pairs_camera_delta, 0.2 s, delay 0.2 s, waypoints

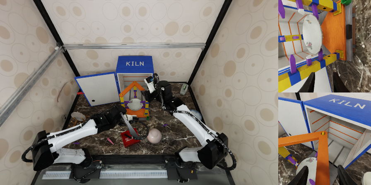R 42 -17 770, -57 -31 76, 79 -48 39, 50. L -102 141 807, 26 -12 96, -11 98 15, 32. Camera 907, 0 -64 -77

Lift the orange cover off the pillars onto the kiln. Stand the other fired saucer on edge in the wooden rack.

R: position x=+0 y=-2 z=+0 rotation rx=-0.2 ry=-0.6 rz=+0.7 grip=+1 | L: position x=+31 y=-9 z=+12 rotation rx=+2.4 ry=+2.6 rz=+8.7 grip=+1
